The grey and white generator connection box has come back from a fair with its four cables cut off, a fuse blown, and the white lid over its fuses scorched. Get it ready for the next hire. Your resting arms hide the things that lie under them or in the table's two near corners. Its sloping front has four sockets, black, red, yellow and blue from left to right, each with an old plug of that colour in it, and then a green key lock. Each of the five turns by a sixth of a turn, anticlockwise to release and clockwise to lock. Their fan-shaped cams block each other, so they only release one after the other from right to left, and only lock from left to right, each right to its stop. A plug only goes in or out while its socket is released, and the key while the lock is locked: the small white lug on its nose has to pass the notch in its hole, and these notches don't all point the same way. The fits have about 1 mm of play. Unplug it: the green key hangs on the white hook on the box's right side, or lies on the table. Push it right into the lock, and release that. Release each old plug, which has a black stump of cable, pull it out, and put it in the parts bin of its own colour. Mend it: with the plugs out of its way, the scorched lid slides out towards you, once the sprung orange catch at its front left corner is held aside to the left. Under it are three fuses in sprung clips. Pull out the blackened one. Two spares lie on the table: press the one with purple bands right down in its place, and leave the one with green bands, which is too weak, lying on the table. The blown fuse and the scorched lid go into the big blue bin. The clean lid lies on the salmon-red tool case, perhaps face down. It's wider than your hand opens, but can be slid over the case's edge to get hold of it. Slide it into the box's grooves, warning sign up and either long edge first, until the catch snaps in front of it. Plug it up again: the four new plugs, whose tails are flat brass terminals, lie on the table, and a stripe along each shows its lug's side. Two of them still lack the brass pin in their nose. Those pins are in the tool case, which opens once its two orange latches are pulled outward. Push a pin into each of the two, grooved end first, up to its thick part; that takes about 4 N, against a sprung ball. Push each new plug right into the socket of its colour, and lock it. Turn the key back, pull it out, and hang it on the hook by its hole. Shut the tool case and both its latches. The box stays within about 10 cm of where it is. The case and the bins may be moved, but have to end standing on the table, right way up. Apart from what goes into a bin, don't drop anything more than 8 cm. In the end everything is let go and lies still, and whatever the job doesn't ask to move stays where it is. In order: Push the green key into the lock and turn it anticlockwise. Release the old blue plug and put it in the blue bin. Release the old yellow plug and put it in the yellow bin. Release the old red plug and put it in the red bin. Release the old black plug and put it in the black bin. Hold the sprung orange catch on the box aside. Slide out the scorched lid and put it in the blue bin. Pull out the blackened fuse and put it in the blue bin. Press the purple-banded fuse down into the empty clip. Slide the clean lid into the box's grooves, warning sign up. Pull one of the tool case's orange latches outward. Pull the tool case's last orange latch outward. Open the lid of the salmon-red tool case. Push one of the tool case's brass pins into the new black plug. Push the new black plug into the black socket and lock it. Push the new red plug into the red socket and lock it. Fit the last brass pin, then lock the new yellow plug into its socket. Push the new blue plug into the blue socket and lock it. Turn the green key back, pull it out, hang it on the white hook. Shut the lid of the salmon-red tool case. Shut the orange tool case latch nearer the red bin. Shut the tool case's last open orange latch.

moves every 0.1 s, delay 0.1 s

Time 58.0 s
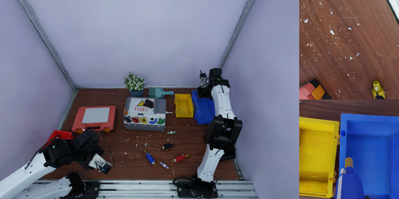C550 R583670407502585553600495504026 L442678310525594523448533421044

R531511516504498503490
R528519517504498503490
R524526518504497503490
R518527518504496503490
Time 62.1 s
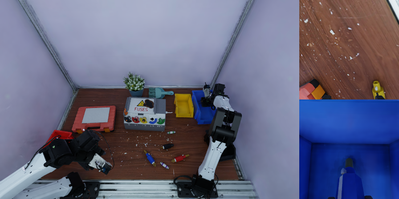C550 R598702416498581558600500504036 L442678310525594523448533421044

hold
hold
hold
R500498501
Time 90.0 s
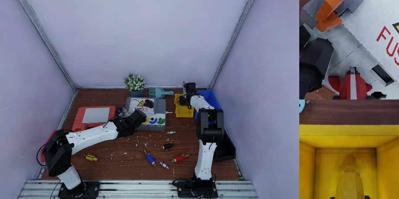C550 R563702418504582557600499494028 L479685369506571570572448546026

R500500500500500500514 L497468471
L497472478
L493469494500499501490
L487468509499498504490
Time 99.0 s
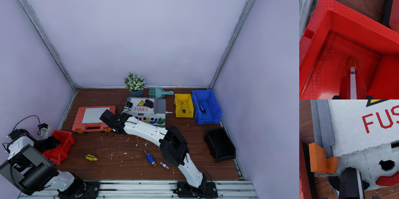C550 R466682370508569572593521470044 L363700339507589546595480523026

R500517507498497498500
R499514505498497499500
R499512503498498499500
R499511501498498499500
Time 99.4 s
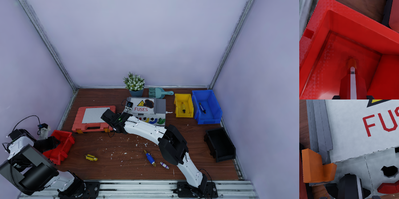C550 R467684372508569572593520470044 L363700339507589546595480523026

R499511500498498498491
R500510500498498498491
R500510500498498498495
R500509500498498499500
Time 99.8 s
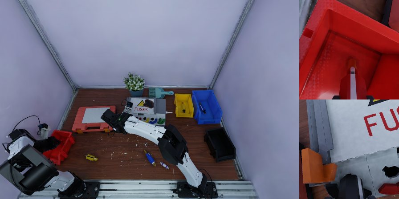C550 R466685372508569572593520470036 L363700339507589546595480523026

R500507500
R500504500
R500501500499500500478
R500500499500500500478
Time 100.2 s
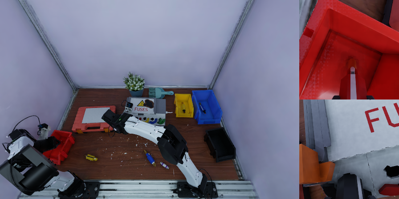C550 R466687372508570571594519471031 L363700339507589545595480523026

R501500500500500500488
R501500500500500500488
R501500500500500500488
hold
R500500500500488487490
R501500500499475474490
R500500500499465464490
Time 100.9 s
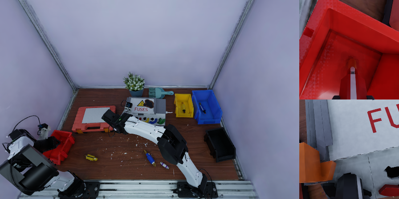C550 R466687372507570571596514476026 L363700339507589545595480523026

R500500500499460459490
R500500500499457456490
R500500500499456455490
R499500500499464464490
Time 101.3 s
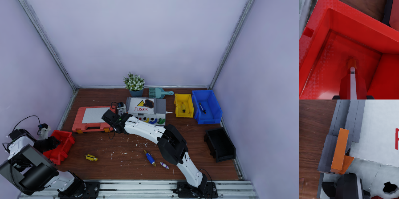C550 R467687372507570571596477513026 L363700339507589545595480523026

R499500500499473473490
R499500500499481481490
R499500500500485485490
R499500500500487487490
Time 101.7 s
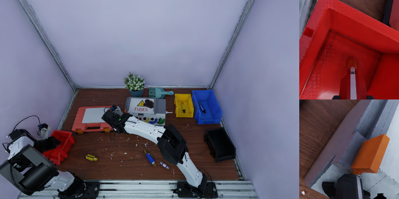C550 R466687373506569572580453538026 L363700339507589545595480523026

R498500499500487487490
R498500499500488488490
R498500499500488488490
R498500499500491492490
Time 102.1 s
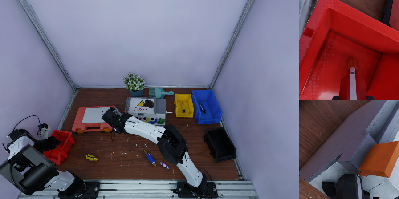C550 R466687373506569572569445547026 L363700339507589545595480523026

R500500500500500500490
R500500500500500500490
hold
hold
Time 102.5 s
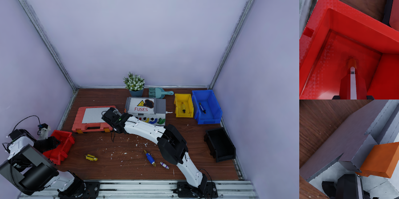C550 R466687373506569572568445548026 L363700339507589545595480523026

R500500500500502502490
R500500500500504505490
R500500500500504504490
R500500500500504504490
R500498498500503503490
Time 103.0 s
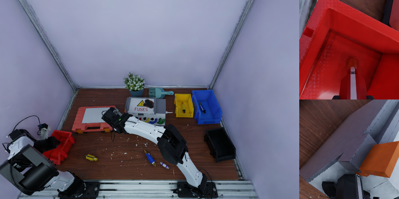C550 R466687373506569572570446547026 L363700339507589545595480523026

R500496496500503503490
R500496495500502502490
R500493494500502502490
R500491492
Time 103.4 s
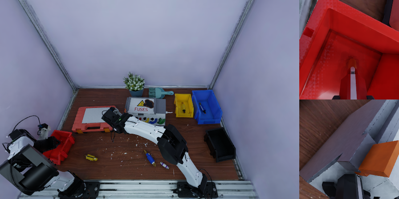C550 R466687373506569572571446546026 L363700339507589545595480523026

R501491492
R501491493
R501491493
R501491493
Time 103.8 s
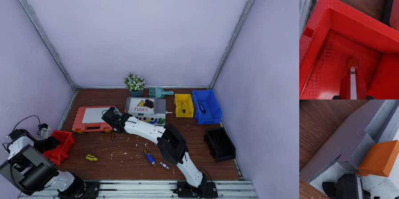C550 R466687373506569572571447546026 L363700339507589545595480523026

R501491493
R501491493
R500491494
R500491495
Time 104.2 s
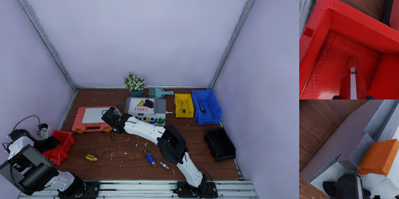C550 R466686372506569572572447545026 L363700339507589545595480523026

R501492496
R501494497
R501495498
R501496499
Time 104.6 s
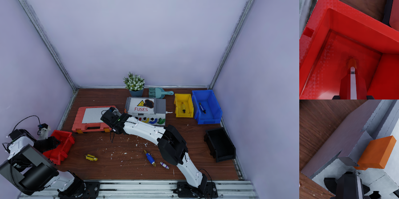C550 R466685371507569572572447544026 L363700339507589545595480523026

R501497501
R500499502
R500500502
R500500502
R500500502
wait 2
R499490490 L500499500500500500520
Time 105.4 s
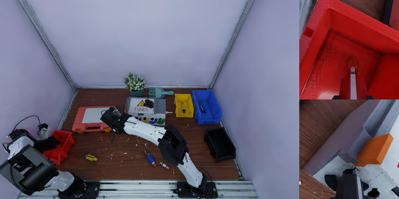C550 R466685370506569572572447545026 L363700339507589545595480523026

R499479479 L500500500500500500520
R499469471 L500499500500500500515
R499471474
R510469483
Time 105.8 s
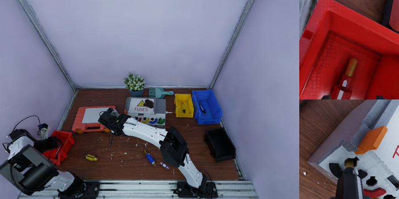C550 R466680365506570571571447546026 L363700339507589545595480523045

R520468492500503500490
R527463497500504500490
R520468501501504501490
R531466504499505501490 L499479495
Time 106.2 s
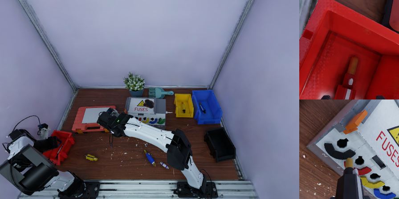C550 R471671360507571570570447547026 L363700339507589545595480523045

R542466504497505500490 L497459490
R549471508496506500490 L495447489500500501500
R549475511496505500490 L496446489
R545484513495504499490 L503456487
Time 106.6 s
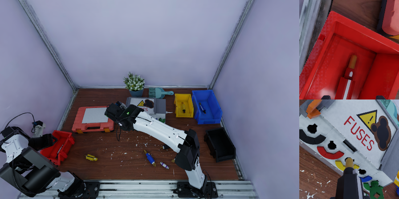C550 R484660361511574567574449544026 L361689338505589546595482524045

R529498509495501497490 L507474488498501497500
R526505511494501496490 L507486492498501497500
R528507512493501496490 L506494495
R535504515492502496490 L502496497
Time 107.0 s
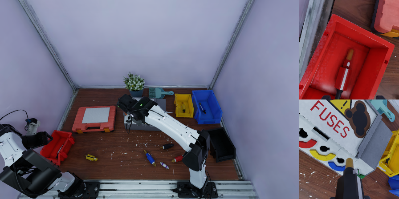C550 R496657363515577562575451543026 L362681335507589544595481525045

R529501514495502498490 L499495499
R528500514495501498490 L497494500
R528502514494500498490 L497494501
R534505517493501498490 L497495501
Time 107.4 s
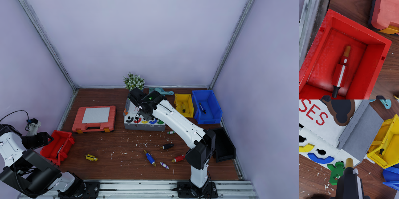C550 R507657367519581556577452543026 L363681335508590543595480524045

R527504515495501498490 L498498500
R528504511495501499490
R529505508494500500490
R536506508493501501490
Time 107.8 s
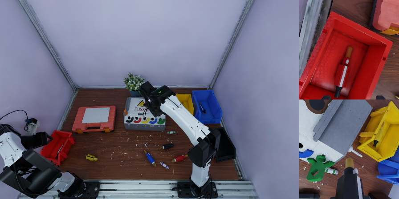C550 R518657370523584549578454542026 L362680335507590544595481524045

R529504508495501500490
R528504506495500501490
R529505504494499501490
R536507504493500502490
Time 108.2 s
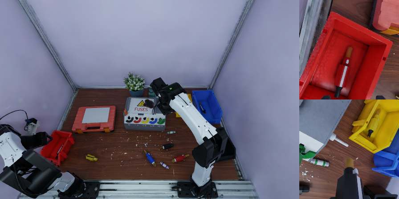C550 R530658371524587543581458541026 L362680335507590544595481524045

R530505505495501502490
R528505502495500502490
R529505500495499503490
R535506498494500504490
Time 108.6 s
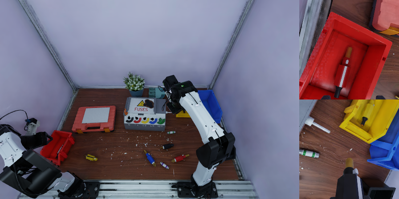C550 R542658371523590537583462540026 L362680335507589544595481524045

R529504500495500503490
R526504497496499504490
R527506495495499505490
R534507493495500506490
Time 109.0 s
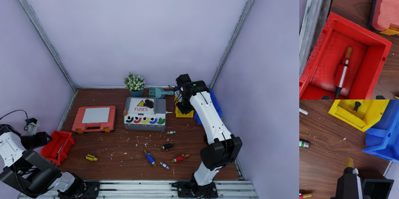C550 R553659368521593531587467538026 L362680335507589544595481524045

R527504496497500504490
R525505494497499505490
R525506491497499506490
R533507487496500508490
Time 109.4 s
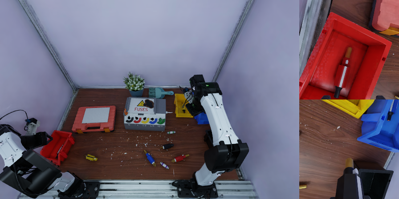C550 R564659364518595527590473535026 L362680335507589544595481524045

R525505491497500506490
R521504490499499507490
R521505487499498508490
R529506482499500509490
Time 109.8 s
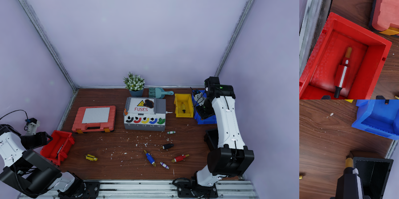C550 R575659359514596523593479530026 L362680335507589544595481524045

R522504488500499507490
R518504486502499508490
R517506483503499509490
R524506477504501510490
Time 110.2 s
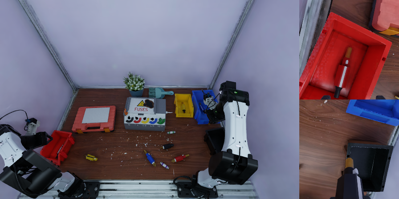C550 R584660351508597523596486525026 L362680335507589544595481524045

R518503486504500507490
R517509492506498508490
R520517494506498509490
R529523491507501510490
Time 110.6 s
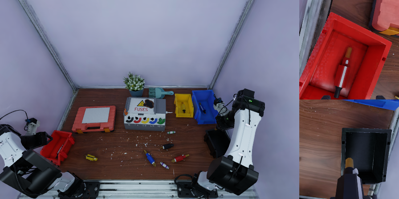C550 R591661342503597526598492518026 L362680335507589544595481524045

R529527503508500507490
R525531516509497504490
R522536525509495503490
R518527525508496502490
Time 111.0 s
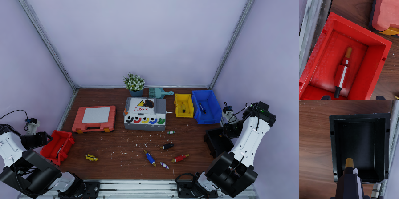C550 R599669338498596528599499512026 L362680335507589544595481524045

R517532525507497501490
R514537525506497501490
R512538522505497501490
R510539523505498501490
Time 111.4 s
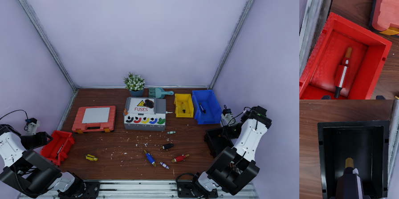C550 R602679341496595531599500513026 L362680335507589544595481524045

R508535523505498500490
R505533522505498500490
R504524519504498501490
R503521518504498501490
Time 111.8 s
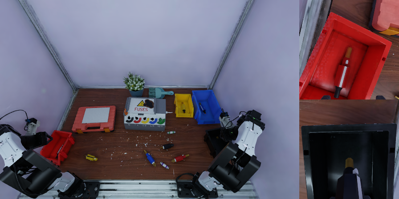C550 R604688344497595531599499513026 L362680335507589544595481524045

R502520517504499501490
R500522515503499502490
R499521514502499503490
R500518513502499503490
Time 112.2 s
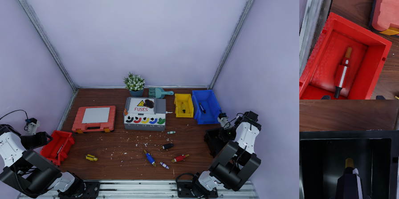C550 R604692346498594533599498514026 L362680335507589544595481524045

R500517513502499502490
R499517512502499502490
R498518511502499503490
R499516510502499503490
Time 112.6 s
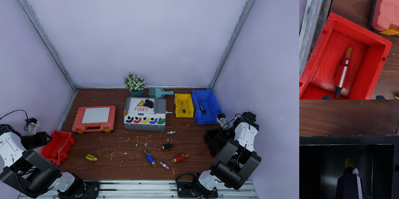C550 R604695347498594533599497514026 L362680335507589544595481524045

R499514509502499503490
R499511509502499503490
R499510509502499503490
R498509508501499503490
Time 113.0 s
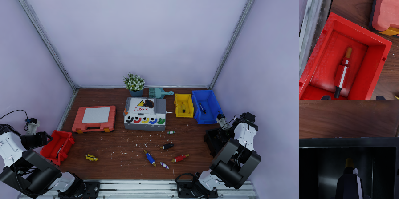C550 R605697347498594534599497514026 L362680335507589544595481524045

R498510508501499503490
R498508506501499503490
R498504504
R499501503
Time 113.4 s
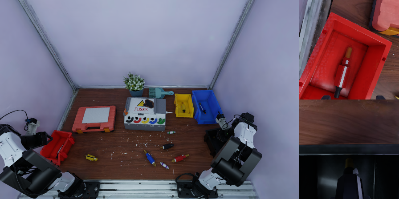C550 R604699349496594534599499515026 L362680335507589544595481524045

hold
hold
hold
hold
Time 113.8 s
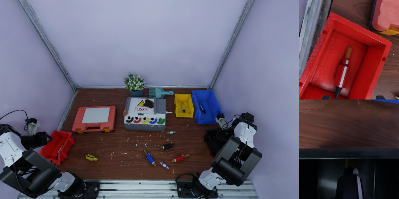C550 R604699350495593535599499515026 L362680335507589544595481524045

R499500499499500500520 L514498506501502501500
R500500499499500500520 L527496512502504502500
R500500499499500500514 L539496517502505502500
L533501512
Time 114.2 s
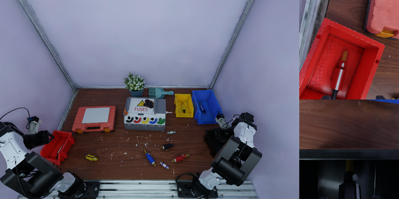C550 R604699350495593535599499515044 L367678337506588547597483520045

L531504510499500500495
L530506511499500500495
L536506513499500501500
L526504510
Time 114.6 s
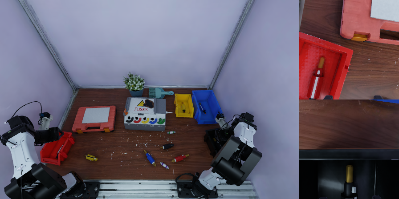C550 R604699350495594535599500515044 L379676342509587549598483513041

R502485495 L524505510499498502500
R503471491500501499500 L525505511499498502500
R504457488 L532505514499499503500
R504461489 L523504511499498503500
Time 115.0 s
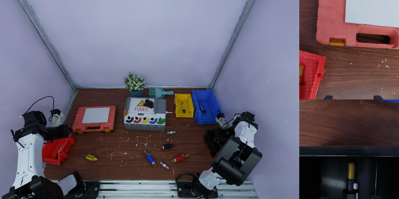C550 R604696349494594534599501515044 L391675346510586550598484507041

R500459486 L520504512499497503495
R495460483499498498500 L522505513499496504495
R494455482499497498500 L529504516500498504500
R495462485500497497500 L520504513500497504500
